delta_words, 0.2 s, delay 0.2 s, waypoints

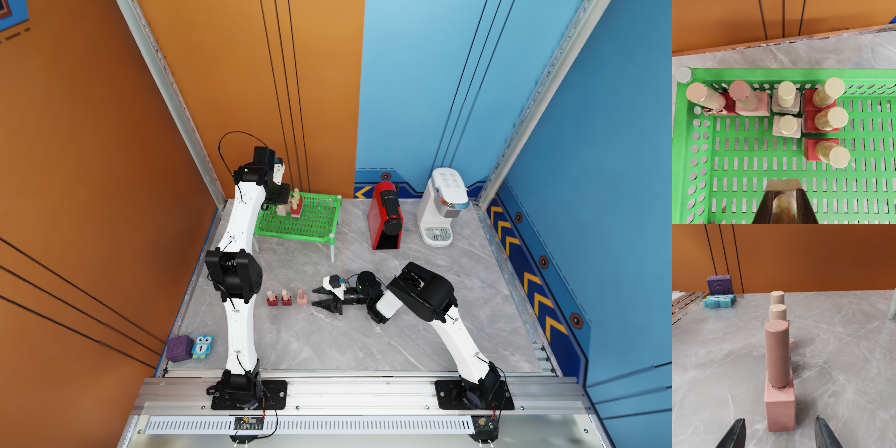R -72 853 396, -100 9 1, 1 2 100, 41. L -195 666 667, 8 84 53, 99 0 -15, 14. Camera 892, 0 77 64, 100 1 0

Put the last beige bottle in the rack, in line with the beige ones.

R near 1 tipaway 0 open 1 L right 5 down 11 away 16 tipaway 1 close 14
